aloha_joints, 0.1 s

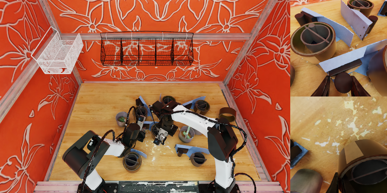R joints 42 115 92 -69 1 -102, 276 -52 69, -1 -2 -100, 58 82 -3, 6. L joints -38 95 28 34 -10 -6, 331 88 45, 76 -37 -53, -43 -90 0, 34. Camera -126 68 894, 64 0 -77, 0 -100 0
[-0.659, 1.655, 0.482, 0.600, -0.170, -0.103, 0.37, 0.741, 2.003, 1.612, -1.206, 0.013, -1.780, 0.07]

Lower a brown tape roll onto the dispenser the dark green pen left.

[-0.659, 1.655, 0.482, 0.600, -0.170, -0.103, 0.00, 0.739, 2.004, 1.581, -1.144, 0.017, -1.773, 0.00]
